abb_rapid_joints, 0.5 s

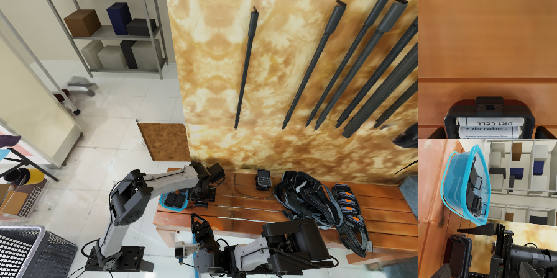R joints 95 91 19 42 61 -64, 122 -5 97, 84 49 -24, 21 12 97, 62. L joints -55 124 93 -59 0 -51, 236 -26 28, 0 0 -100, -7 -100 0, 75. Camera -77 -63 846, 64 1 -77, 1 -100 0
T_ROB_R: MoveAbsJ [95.0,90.5,18.9,41.9,61.3,-63.6], vmax, fine, tool0;
T_ROB_R: g_MoveTo 62.0;
T_ROB_L: MoveAbsJ [-55.0,124.1,93.2,-59.3,0.1,-51.2], vmax, fine, tool0;
T_ROB_L: g_MoveTo 74.5;

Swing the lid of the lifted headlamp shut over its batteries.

T_ROB_R: g_MoveTo 62.4;
T_ROB_L: MoveAbsJ [-55.0,124.2,92.3,-58.4,0.1,-51.3], vmax, fine, tool0;
T_ROB_L: g_MoveTo 75.4;
